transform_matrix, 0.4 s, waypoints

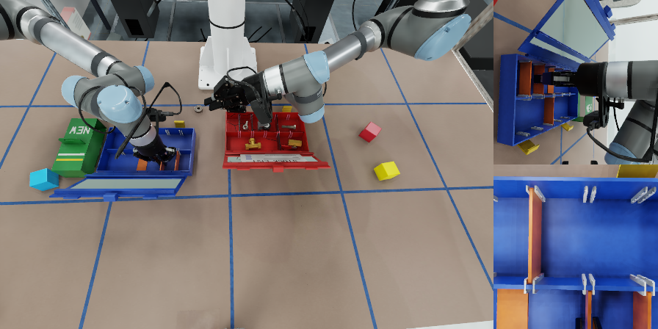R 475 -240 27, 1 0 -100, 1 100 0, 13. L 381 -51 217, -1 -91 -42, 0 -42 91, 25. Camera 803 7 704, -41 7 -91, 5 100 5
right matrix: -1.000 0.008 0.005 0.475 0.008 1.000 -0.003 -0.240 -0.005 -0.003 -1.000 0.027; gripper: 0.013
left matrix: 1.000 -0.004 -0.009 0.381 -0.010 -0.424 -0.905 -0.051 0.000 0.906 -0.424 0.217; gripper: 0.025

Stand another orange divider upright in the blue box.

right matrix: -1.000 0.009 0.004 0.475 0.009 1.000 -0.004 -0.240 -0.004 -0.004 -1.000 0.079; gripper: 0.019
left matrix: 1.000 -0.003 -0.009 0.381 -0.010 -0.425 -0.905 -0.050 -0.001 0.905 -0.425 0.217; gripper: 0.024
